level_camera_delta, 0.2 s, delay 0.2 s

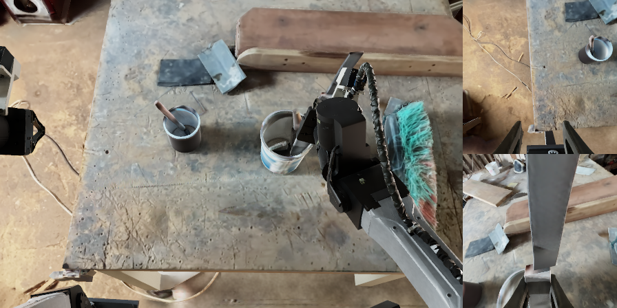R 172 638 378, 4 48 88, 96 22 -17, 23. L -324 549 282, 4 89 46, 100 -1 -7, 42. Camera 864, 0 92 40, 100 0 0

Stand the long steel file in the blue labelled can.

R493557496507503502477 L500500500500500500501
